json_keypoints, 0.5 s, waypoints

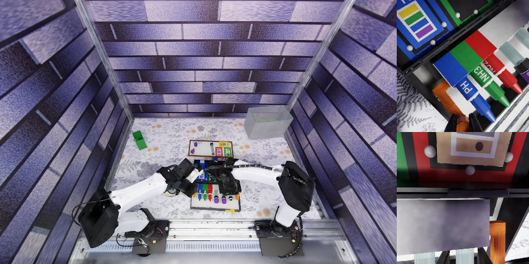R 149 -96 49, -7 -16 -99, 2 -99 16, 27. L 154 87 83, 8 -45 -89, -62 -72 30, 14. Camera -143 68 886, 65 0 -76, 0 -100 0
{"right": {"points": [157.5, -77.4, 167.2, 148.7, -72.9, 45.3, 149.8, -119.5, 52.7]}, "left": {"points": [144.1, 140.3, 189.7, 143.0, 74.6, 87.9, 164.3, 99.2, 77.5]}}

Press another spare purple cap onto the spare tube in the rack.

{"right": {"points": [180.6, -80.6, 223.5, 179.4, -72.1, 101.6, 177.7, -117.8, 107.2]}, "left": {"points": [144.2, 140.3, 189.8, 147.4, 79.7, 85.8, 159.9, 94.2, 79.7]}}
